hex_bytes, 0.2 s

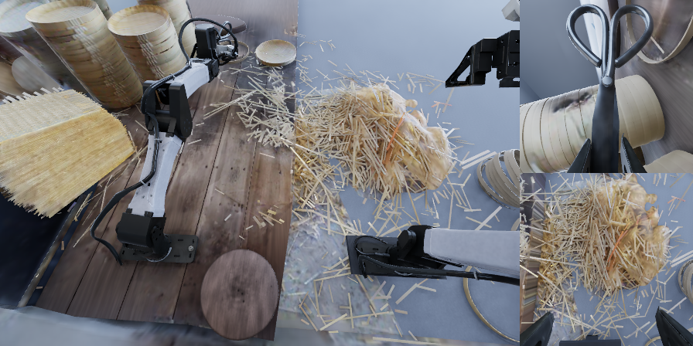R 395 252 323, 4 86 50, 100 -1 -7, 92. L -229 445 831, -27 20 94, -14 96 -25, 25. Camera 573, -3 88 48, 100 3 0

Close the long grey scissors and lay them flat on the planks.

8008008008008008000007FF7F68028137F9809FFF
